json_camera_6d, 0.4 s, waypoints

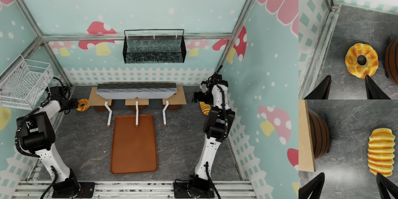R 339 16 1003, -19 35 92, 98 12 15, 91. L -525 35 1014, -14 5 99, 98 -16 14, 60. Camera 894, 0 -63 -78
{"right": {"position": [0.339, 0.016, 1.003], "rotation": [0.057, -0.929, 0.365, 0.981, 0.120, 0.153], "gripper": 0.091}, "left": {"position": [-0.525, 0.035, 1.014], "rotation": [-0.168, -0.985, 0.026, 0.976, -0.163, 0.142], "gripper": 0.060}}

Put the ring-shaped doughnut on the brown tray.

{"right": {"position": [0.410, 0.023, 1.023], "rotation": [-0.062, -0.934, 0.351, 0.998, -0.065, 0.003], "gripper": 0.092}, "left": {"position": [-0.522, 0.038, 1.076], "rotation": [-0.092, -0.995, 0.038, 0.993, -0.089, 0.072], "gripper": 0.060}}
